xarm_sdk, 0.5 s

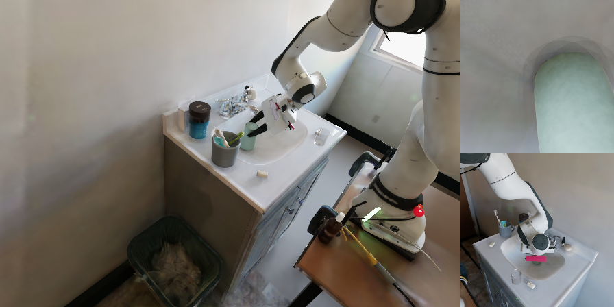R 534 -10 -32, 47 44 -76, -69 73 -1, 61. Camera 117 742 579, 41 -63 -66, -75 -65 15
arm.set_servo_cartesian([533.9, -10.2, -31.7, -179.4, 40.3, -136.4])
arm.set_gripper_position(574)

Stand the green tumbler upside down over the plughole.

arm.set_servo_cartesian([535.9, -9.6, -36.4, -180.3, 41.2, -136.3])
arm.set_gripper_position(733)
